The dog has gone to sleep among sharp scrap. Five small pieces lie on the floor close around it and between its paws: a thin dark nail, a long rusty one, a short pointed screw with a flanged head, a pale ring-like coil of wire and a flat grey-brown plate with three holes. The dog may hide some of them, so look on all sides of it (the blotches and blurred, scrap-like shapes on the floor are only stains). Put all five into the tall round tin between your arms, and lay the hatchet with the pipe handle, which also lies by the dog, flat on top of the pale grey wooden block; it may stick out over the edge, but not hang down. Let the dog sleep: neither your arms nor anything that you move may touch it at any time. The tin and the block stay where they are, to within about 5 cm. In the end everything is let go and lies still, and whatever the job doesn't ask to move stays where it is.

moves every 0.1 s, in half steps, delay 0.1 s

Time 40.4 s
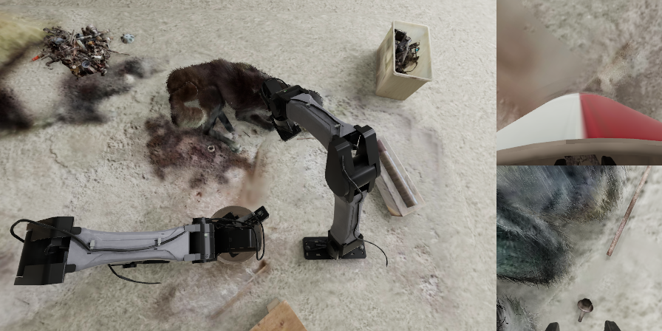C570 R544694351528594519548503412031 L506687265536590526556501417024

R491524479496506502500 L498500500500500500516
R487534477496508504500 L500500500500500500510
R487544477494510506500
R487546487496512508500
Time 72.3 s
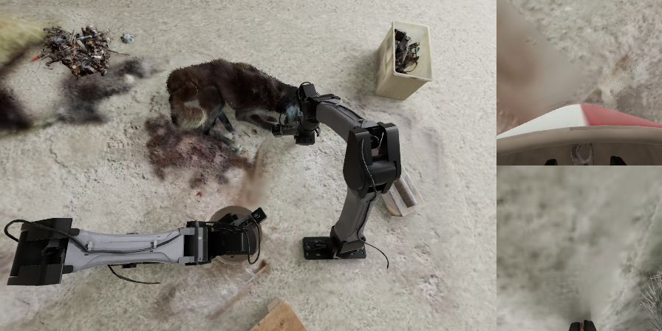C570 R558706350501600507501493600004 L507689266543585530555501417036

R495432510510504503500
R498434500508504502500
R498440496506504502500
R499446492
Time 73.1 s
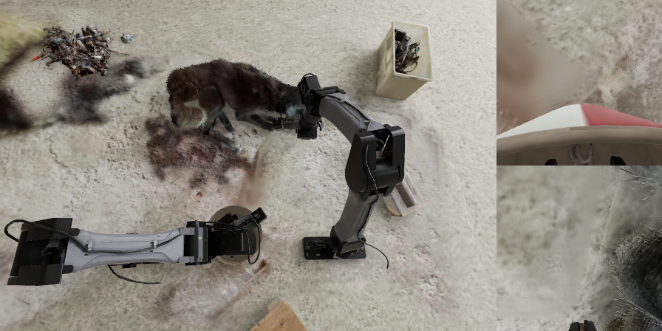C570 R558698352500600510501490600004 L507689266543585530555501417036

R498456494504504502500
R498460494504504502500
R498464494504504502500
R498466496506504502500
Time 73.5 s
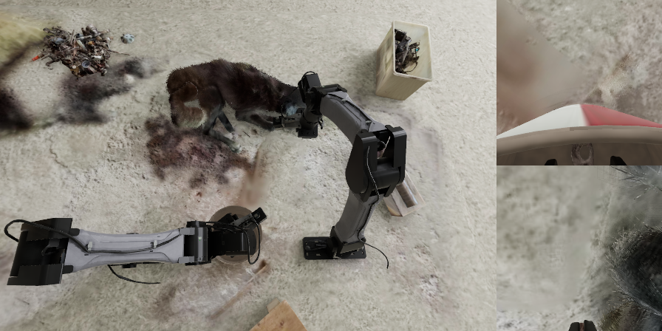C570 R558697352500600509501491600004 L507689266543585530555501417036

R498466496506504502500
R498466496506504502500
R498466496506504502500
R498466496506504502500
R498466496506504502500
R498472498506504502500
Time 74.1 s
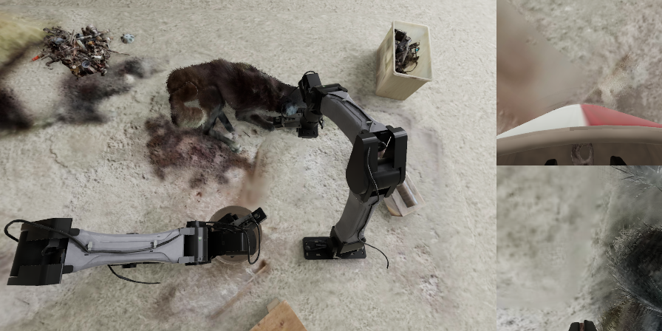C570 R558695351500600510501490599004 L507689266543585530555501417036

R498484498
R498498498
R498504496
R498504496
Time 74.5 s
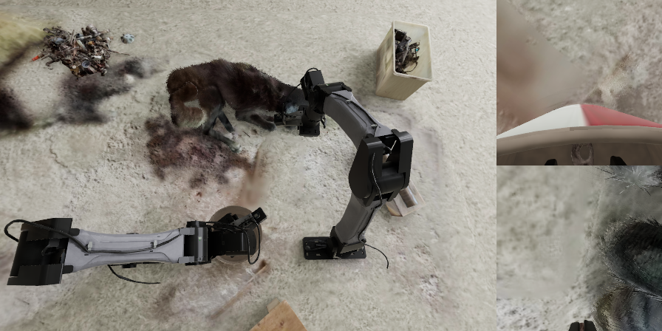C570 R558692352499599513503487599004 L507689266543585530555501417036

R498504496
R498504498
R498504498
R498504498
R498504498
R498504498
R498504498
R498504498
R498504498
R498504498
R498504498
R498504498 L494472504502492502500
R498504498 L486442507504486502500
R500504498 L486432507504484502500
R500504498 L473418512504480500500
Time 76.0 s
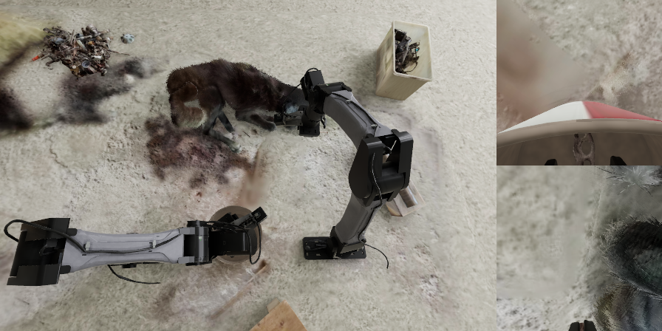C570 R558692351499599512503488599004 L506686266542586531557502418036

R500504498 L455416511504478502500
R500504498 L451428509504480504500
R500504498 L443428514506478504500
R500504498 L437432520504476504500
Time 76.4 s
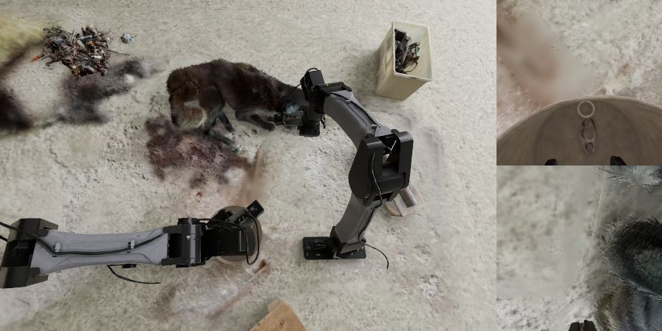C570 R558692351499599512503488599004 L503674267540585534562502422036

R500504498 L439438520504476504500
R485482483494498506500 L428436526504476502500
R470460468489496509500 L416434533504474502500
R459448449489498511500 L410444536504474504500
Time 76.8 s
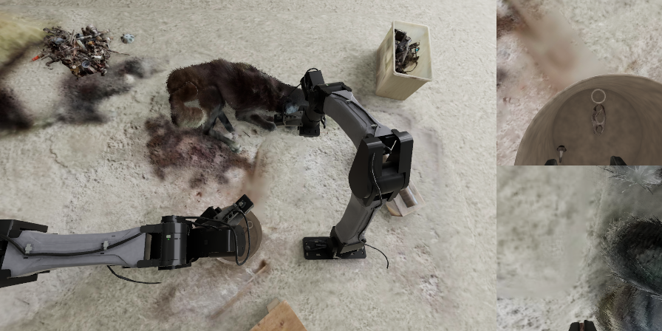C570 R558692351499599512503488599004 L497666268538585536567502425036

R442436438493500514500 L414452537504478502500
R434432430495502516500 L420464531504482504500
R435442422493504516500 L422478529502484506500
R439458416491504513500 L422486527500486506500
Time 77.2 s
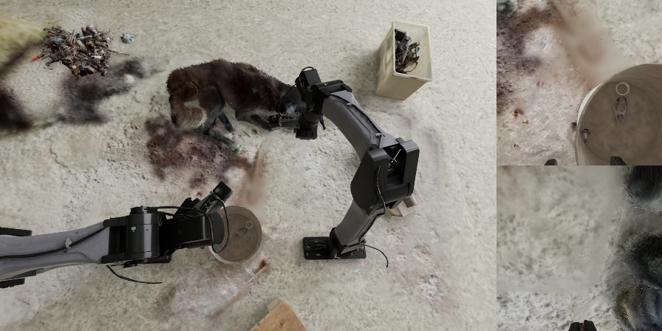C570 R551683343496599510503490599004 L485659273534585540574502433036

R439468412489506511500 L424492525499488508500
R452480433489504509500 L441500514498494508500
R452476437491504509500 L443504510496496508500
R452476433491506509500 L441508512496496508500
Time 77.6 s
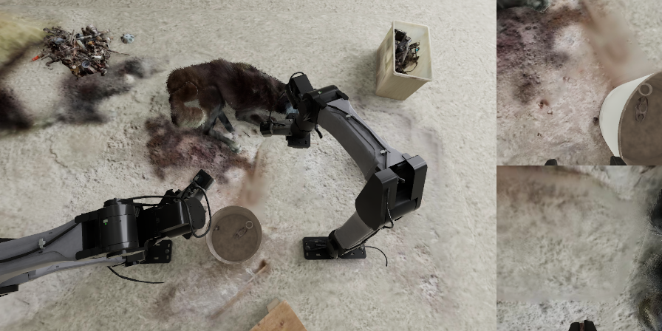C570 R543677333493599509504492600004 L476656278531585543579502439036

R445470420491504509500 L433506516496494508500
R456474435491502509500 L447508507496498508500
R458474437491504509500 L450510505496500508500
R456478433491506509500 L447512509496500508500
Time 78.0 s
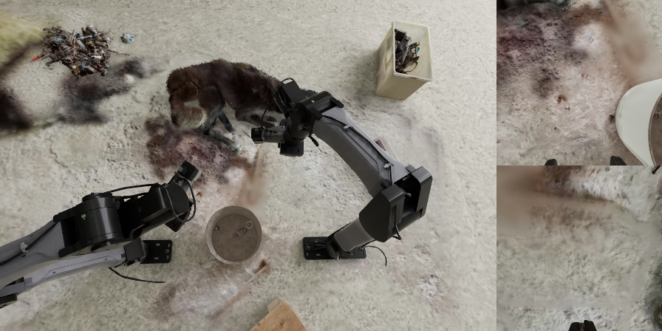C570 R536673325490599508505492600004 L468654281529585544582502443036

R447474425491504509500 L441510512496496506500
R441466420493502512500 L441506512496498506500
R443462426493504512500 L445504509496500504500
R440460428493506512500 L447504509494500504500
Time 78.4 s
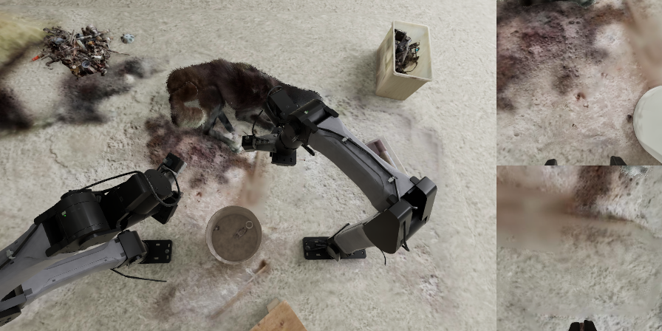C570 R528669315487599508506493600004 L460653286525585546586502449036

R440458428493506512500 L449500509496502502500
R436454428495506514500 L453496509496502502500
R440450432497506514500 L459490509498504500500
R438450432499508514500 L463490510498504500500
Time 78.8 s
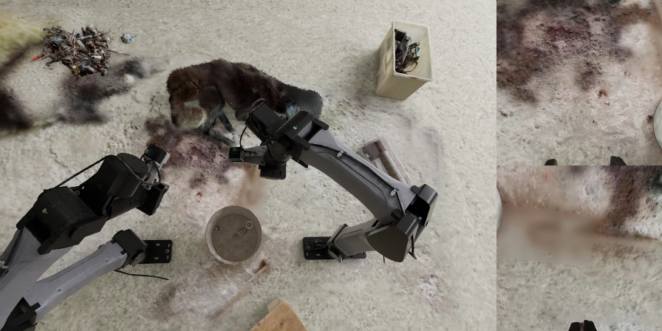C570 R520665304486599506506495600004 L450653290521586547589503454036

R438452432497508512500 L463488514498504498500
R442458438499508510500 L469486512500506498500
R444460440499508508500 L471486514498506498500
R442466440500508506500 L473486512498506496500
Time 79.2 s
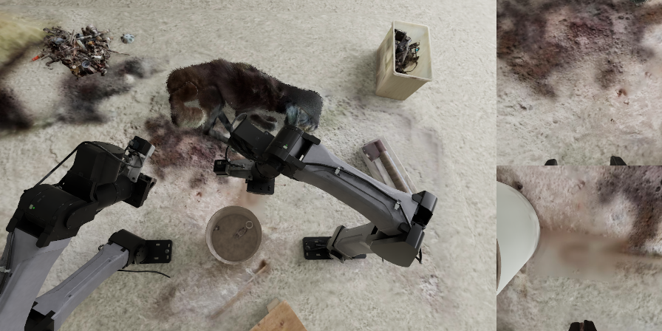C570 R511660293482598505507496600004 L442652294518586547591503459036

R441470444500508506500 L473486514498504496500
R439476446500508506500 L475490514498504496500
R439484448500508506500 L477490515498506496500
R435484444502508506500 L477488517498504496500
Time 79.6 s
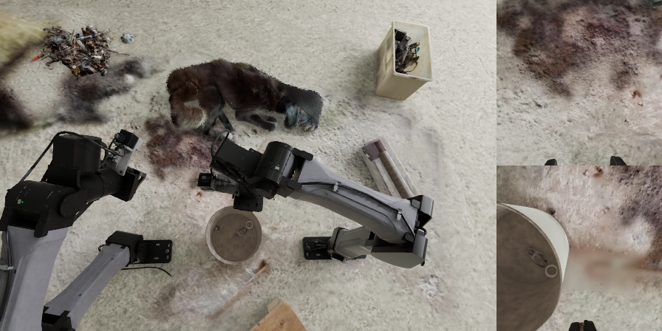C570 R502655282477597504507497600004 L435651297516586548593503463036

R432494442501506512500 L477486517500504496500
R430504441501506516500 L477486517500502496500
R433512450503506516500 L477486515
R431526456504504524500 L473486518500500494500
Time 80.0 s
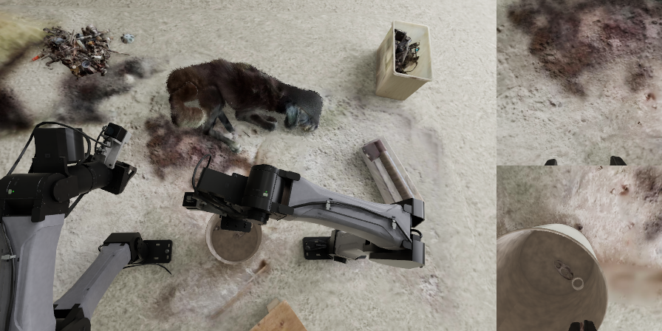C570 R495654270474597503507499600004 L429651300514587548594503467036

R433540456504500530500 L469486522500500494500
R440556464504498534500 L473488520500500494500
R440550472503498542500 L479488519502502494500
R437536482503498546500 L485488515502502494500
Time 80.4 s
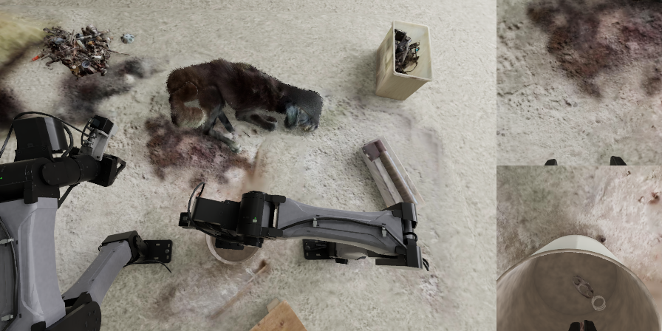C570 R492665262471596502506500600004 L421650304512588547596503471036

R441540486503496544500 L487486515504502496500
R445544487501494540500 L489486517504502496500
R453534489500494536500 L493488514504502494500
R454526493500494534500 L495488514504502494500
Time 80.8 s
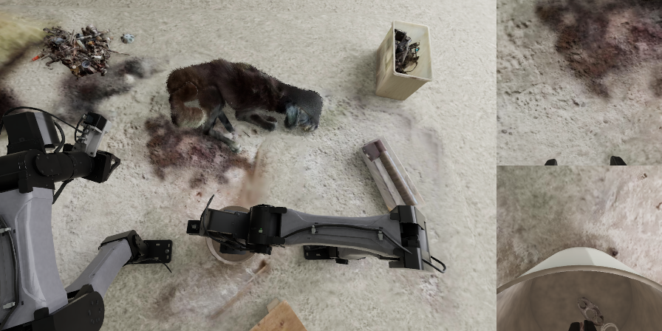C570 R491678260463593502505499600004 L418650305511588546596503473036

R454516495502494534500 L497488514504502494500
R458514495500494532500 L497486516504502494500
R460510496500494528500 L497488514504502496500
R460500497500494526500 L501488512506502496500
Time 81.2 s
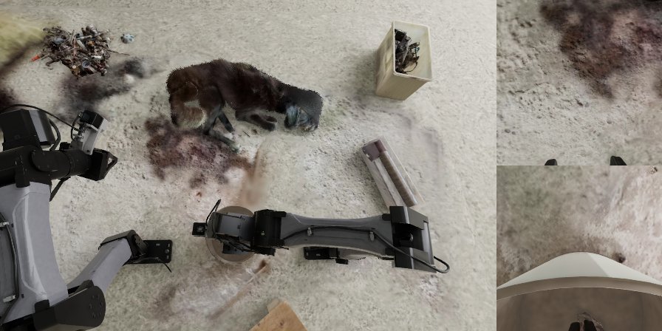C570 R491686260458591503505499600004 L416650306511588546596502474036

R462494498500494526500 L501488512506502496500
R464494498500496524500 L499488514506502496500
R468496498501494520500 L497488514506502496500
R470494500501494520500 L497486516506502494500
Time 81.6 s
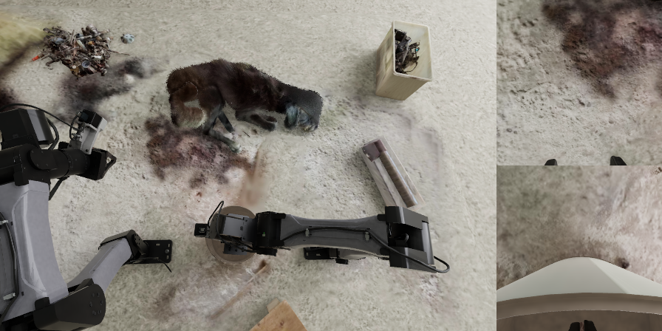C570 R491689260455589503505499600004 L415651306510588546597502474036

R470496500501496520500 L499486516506502494500
R474500498501494518500 L499486516506502494500
R472494498501494518500 L503486514506502496500
R470488500501494518500 L503486514506502496500
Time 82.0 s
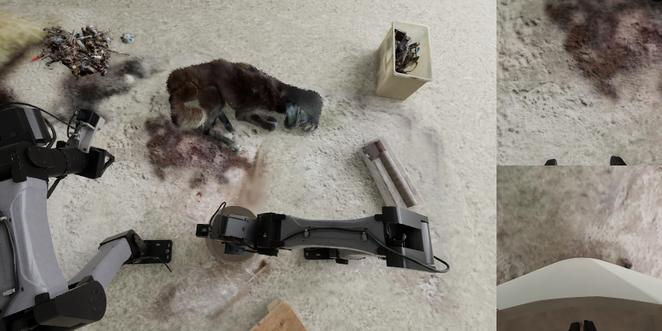C570 R491691260454589503506499600004 L414651307510588546597502475036

R470484500499494516500 L505486512506502496500
R472484498499494516500 L505486512506502496500
R474486498499494514500 L505488512506502496500
R474486500501496514500 L505488512506502496500
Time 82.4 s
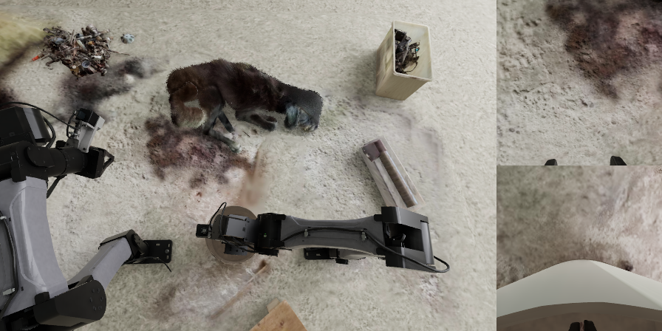C570 R490691260453588503505499600004 L414650307510588546597502475036

R474486500501496514500 L505488512506502496500
R474486500501496514500 L505488512506502496500
R474486500501496514500 L505488512506502496500
R474486500501496514500 L505488512506502496500
R476488500499496512500 L503490510506502496500
R482490499499496510500 L504494506
R490494499500496506500 L502496504
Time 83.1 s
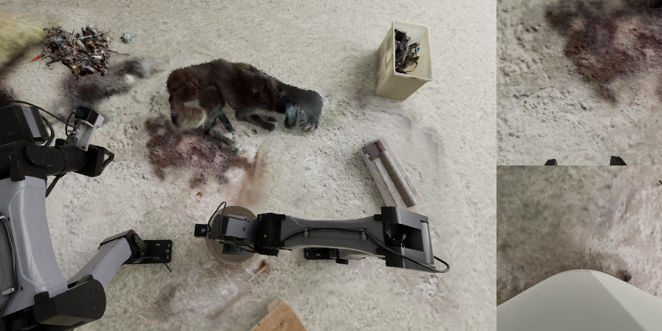C570 R488690260449586503505499600004 L414649308512587547597501474036

R494496500
R496498500
R496498500
R496498500
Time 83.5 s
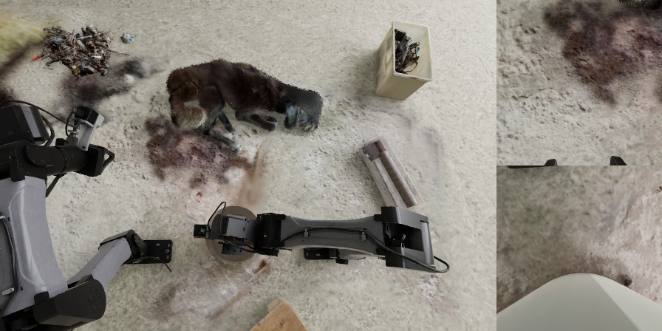C570 R487690260448585503504499600004 L414649308512587548597501474036

R496498500
R496498502
hold
hold
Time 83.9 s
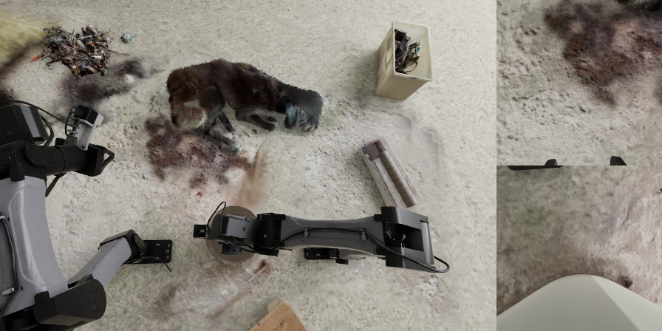C570 R487690260448585502503499600004 L414649309512587548597501474036

hold
hold
hold
hold
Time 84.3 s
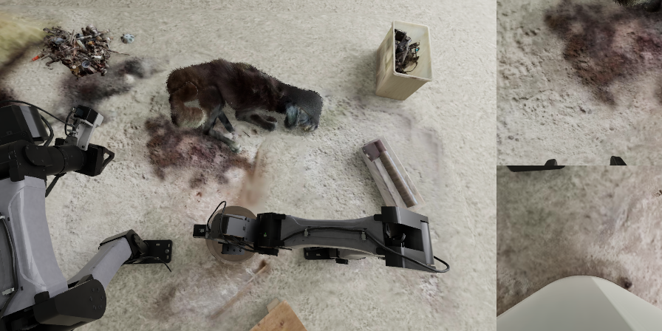C570 R487690260447585502503499600004 L414649309512587548597501474036

hold
hold
R500502500500500500521
R500502500500500500521
R500502500500500500514
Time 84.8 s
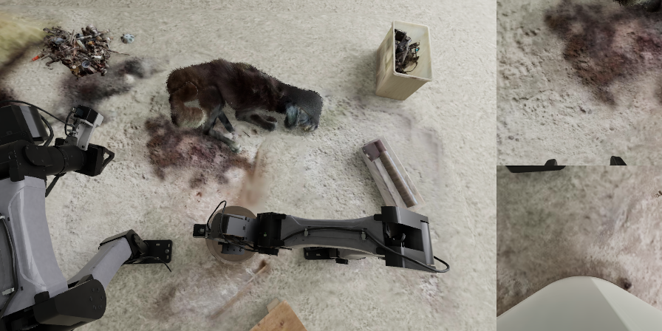C570 R487689260447585502503499600017 L414649309512587548597501474036

R502500500
R502500500
hold
R508470504502508496500
R515438509502514494500
R527406520504518492500
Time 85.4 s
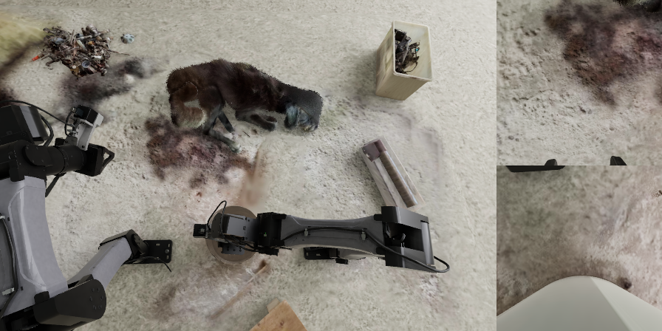C570 R487689260448585502503500600024 L414649309512587548597501474036

R530380530504522494500
R541384543507522490500
R553400555505522486500
R554424566503522484500
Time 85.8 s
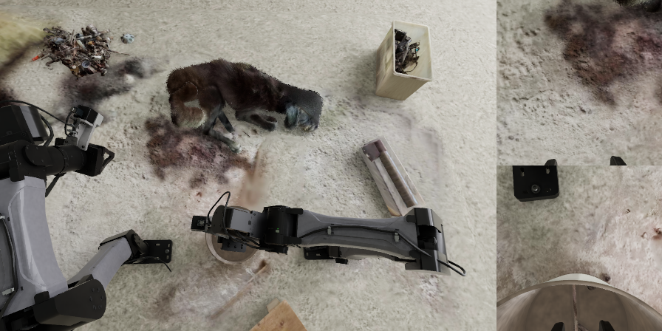C570 R488671264445583506509499600024 L414649309512587549597501474036

R552438569499518486500
R543464575499516486500
R535482578499512486500
R526494568497506488500
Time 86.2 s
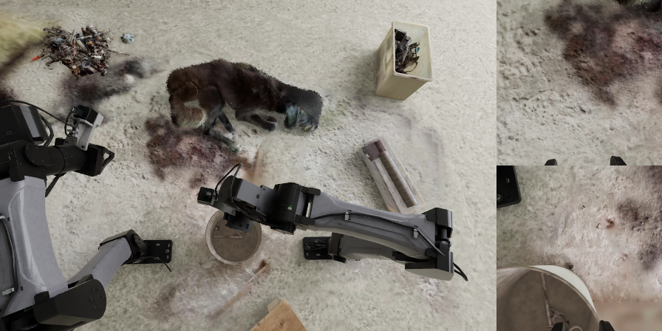C570 R494663277449585513522498598024 L414649309512587549597501474036

R514502569499504492500
R506510570498504494500
R501510576500504498500
R493500554
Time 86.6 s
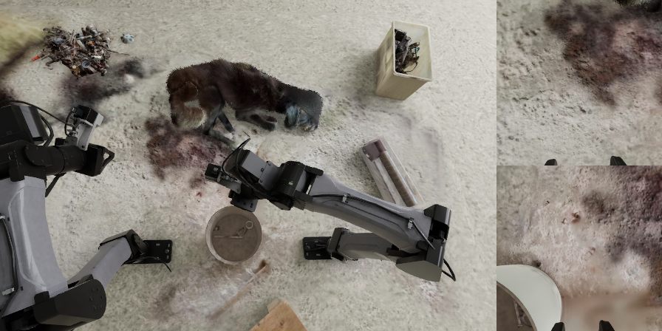C570 R497664290453587516528498596024 L414649309512587549597501474036

R488500557502502504500
R486500563502502504500
R491508584502506504500
R494514590502508504500
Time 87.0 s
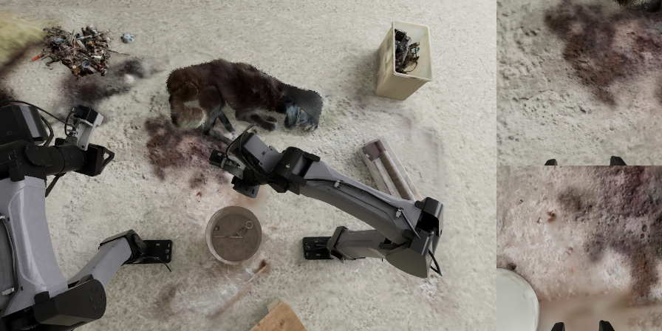C570 R499667300455587517532498595024 L414649309512587549597501474036

R492514588502506504500
R491512586502506504500
R491512588504506504500
R492514588502506502500
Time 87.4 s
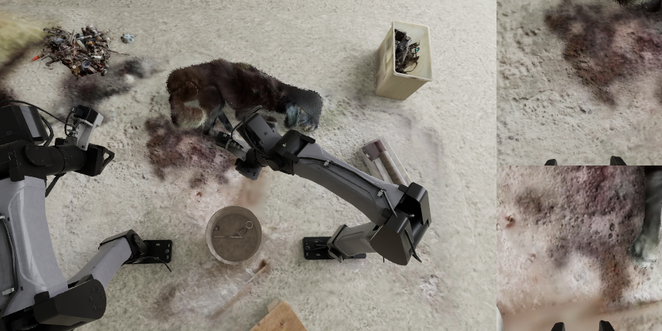C570 R501673313456588519539499592024 L414649309512587549597501474036

R494516588502506502500
R494518590502508502500
R496522588502508502500
R497524584502508502500
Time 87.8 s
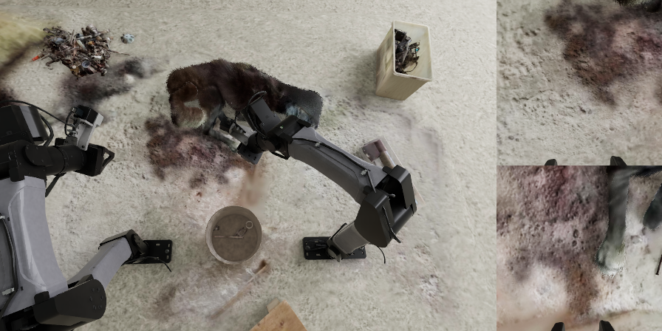C570 R503677327458588522544499590024 L414649309512587549597501474036

R497524586500508502500
R498526588500508502500
R496524588500508502500
R497530576500508500500
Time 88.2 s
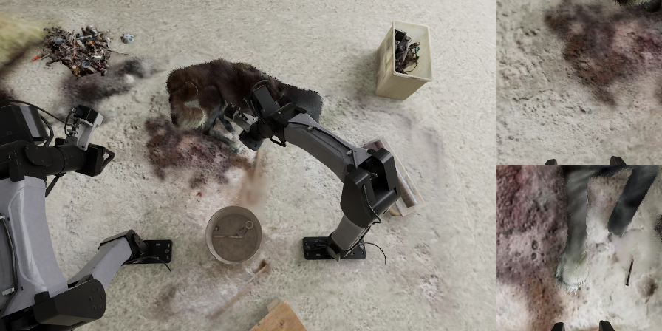C570 R505682338460589523549499587024 L414649309512587549597501474036

R496530564500506500500
R495528552500506500500
R495524546
R494516540500504502500
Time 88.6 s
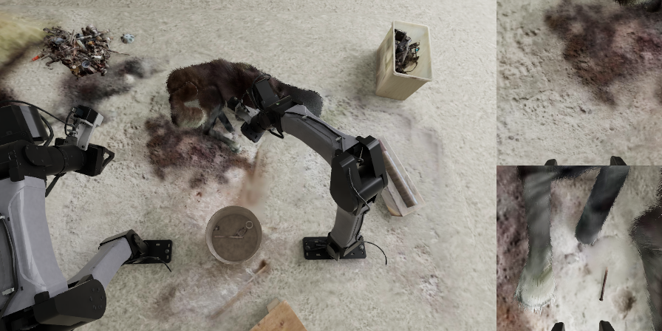C570 R507688349462589525554499584024 L414649309512587549597501474036

R492516532
R491516523500504502500
R489518517
R489522515
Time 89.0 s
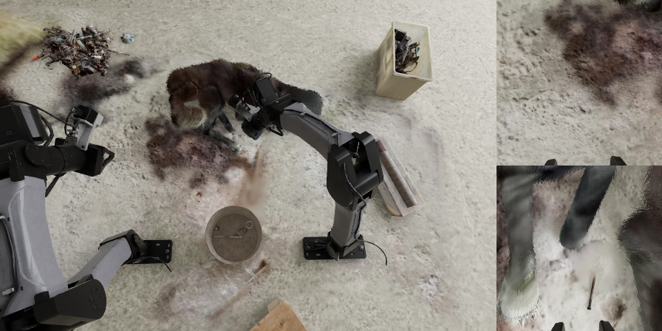C570 R507690352462589526555499583024 L414649309512587549597501474036

R491526513498504500500
R493530512
R495526510496504500500
R498524506496504498500
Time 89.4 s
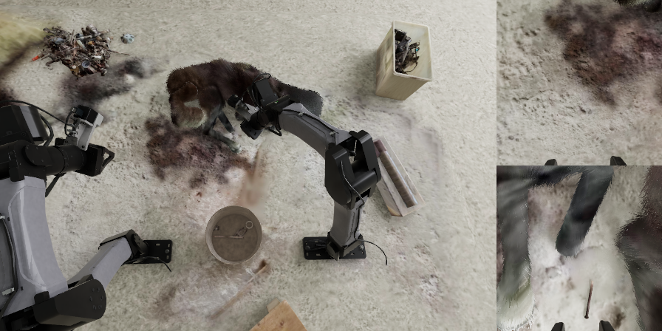C570 R506691353462588527555498583024 L414649309512587549597501474036

R500520504496504498500
R500520504496504498500
R500520502494504498500
R500520502494504498500
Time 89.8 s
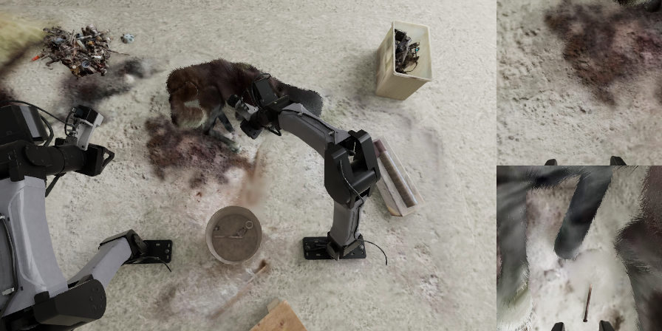C570 R506692354461588528555498583024 L414649309512587549597501474036

R500520502494504498500
R500520502494504498500
R500520502494504498500
R500522502494504498500
R500516502496504498500
R500504502
R500496504
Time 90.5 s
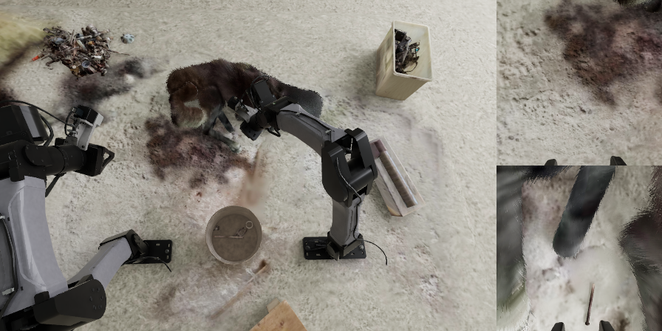C570 R506695353463589526556499583024 L414649309512587549597501474036

R498496504
R500496504
R500496504
R500496504
R498496504
R498496504
R500496504
R498496504
R500496504
R498496504
R498496504
R498496504
R498496504
R499506508
R501516514502498500500
R501526516
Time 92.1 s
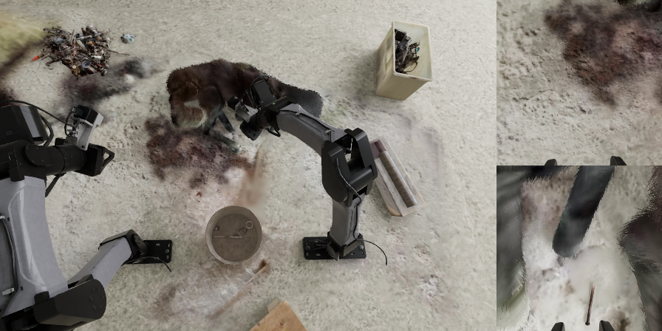C570 R506695354463589526556500583024 L414649309512587549597501474036

R503532518
R501532514502496502500
R499532510
R498534504
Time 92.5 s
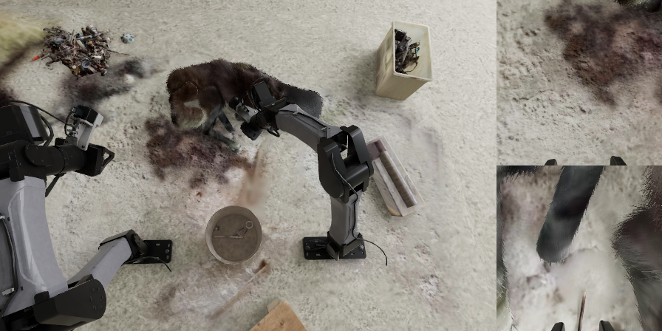C570 R507699356463589526557500582024 L414649309512587549597501474036

R498540498
R505546486496494500500
R511554477490494495500
R514552473488496493500
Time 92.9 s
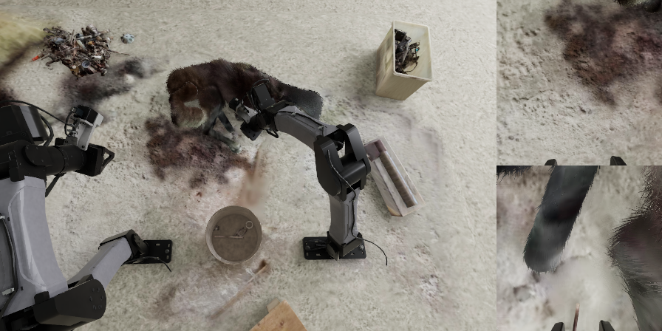C570 R507703357463589527557499582024 L414649309512587549597501474036

R514548473488496493500
R516544471488496493500
R516544471488496493500
R518548467487496491500
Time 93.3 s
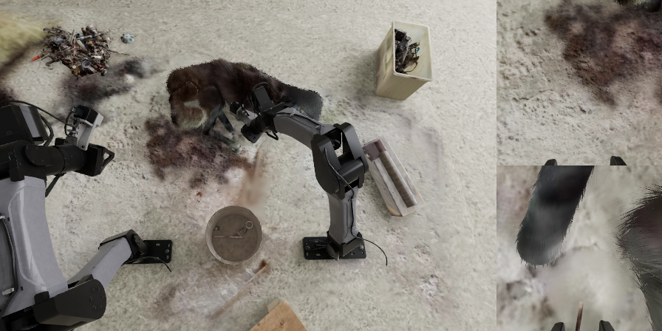C570 R507706356464590525557500582024 L414649309512587549597501474036

R520554465485496491500
R522560461483496489500
R527566458481496487500
R527568458481496487495
R527570456481496487495
R527570456481496487494
R529570456481498485494
R529570456481498485494
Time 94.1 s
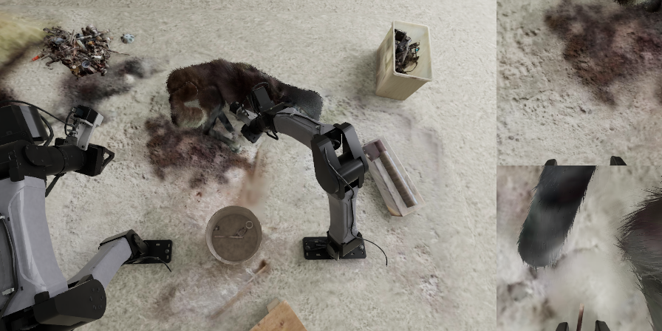C570 R507706356463589525557501582018 L414649309512587549597501474036

R531570456481498485494
R531572454481498485495
R531572454479498485495
R524548465487498487495
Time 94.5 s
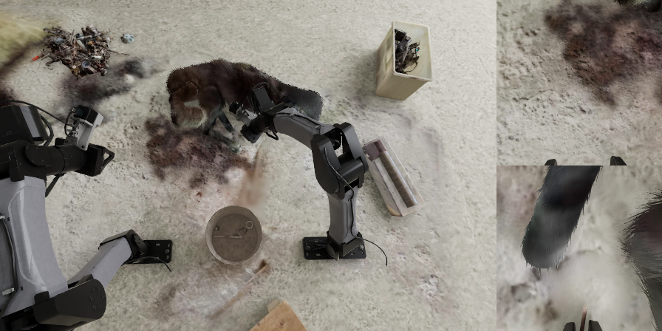C570 R506706356462589524557502582009 L414649309512587549597501474036

R517526477493498492495
R511504489498498494500
R504482498504498498500
R504454500506498498500
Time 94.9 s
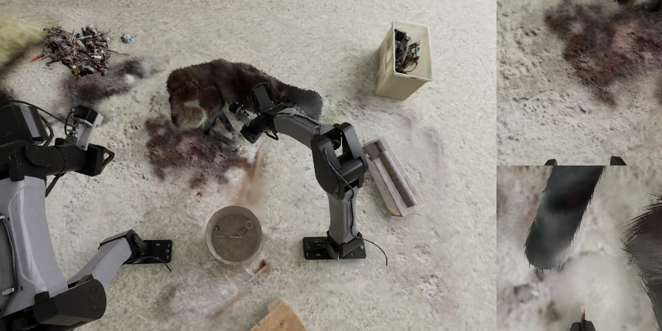C570 R506706356461589524556502582003 L414649309512587549597501474036

R502424502506498500500
R504404502506498498507
R504388502508498501500
R506406496506498498500
R511438491
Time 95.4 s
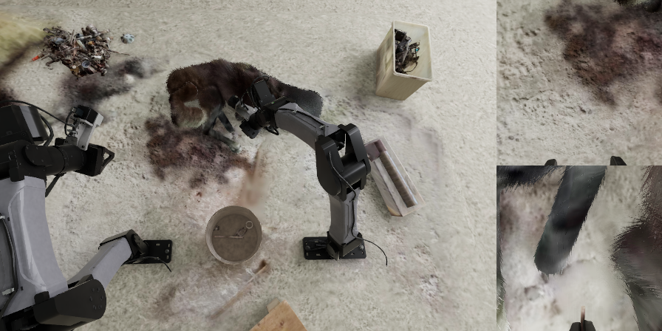C570 R505698358460588526556501583003 L414649309512587549597501474036

R513464487
R513474487
R511474489
R508472493
